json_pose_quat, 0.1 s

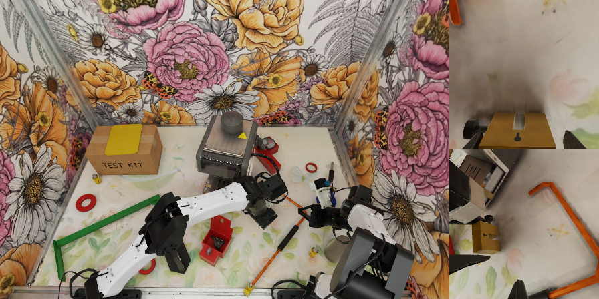R 256 -304 97, 47 61 -64, 33 -80 -50, 0. L 268 -171 44, 17 -21 -96, -78 -63 0, 67. Camera -124 -52 883, 64 1 -77, 1 -100 -1
{"right": {"position": [0.256, -0.304, 0.097], "rotation": [0.308, -0.903, -0.087, -0.288], "gripper": 0.000}, "left": {"position": [0.268, -0.171, 0.044], "rotation": [0.059, 0.893, -0.428, 0.125], "gripper": 0.067}}

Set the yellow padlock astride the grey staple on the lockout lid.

{"left": {"position": [0.269, -0.168, 0.036], "rotation": [0.054, 0.895, -0.427, 0.119], "gripper": 0.064}}
